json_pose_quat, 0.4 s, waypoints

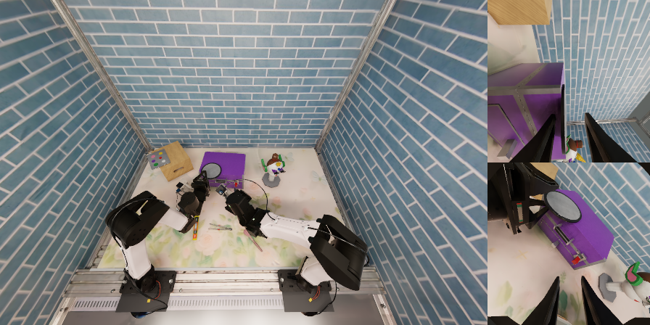R 318 -21 135, 83 30 -47, 53 -67 51, 31. L 415 121 141, 99 -12 3, -3 3 100, 41. Camera -54 -58 801, 64 -1 -77, -1 -100 1
{"right": {"position": [0.318, -0.021, 0.135], "rotation": [0.071, 0.761, 0.397, 0.508], "gripper": 0.031}, "left": {"position": [0.415, 0.121, 0.141], "rotation": [0.542, 0.514, 0.467, 0.473], "gripper": 0.041}}

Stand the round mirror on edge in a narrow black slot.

{"right": {"gripper": 0.032}, "left": {"position": [0.417, 0.120, 0.132], "rotation": [0.531, 0.526, 0.468, 0.471], "gripper": 0.042}}
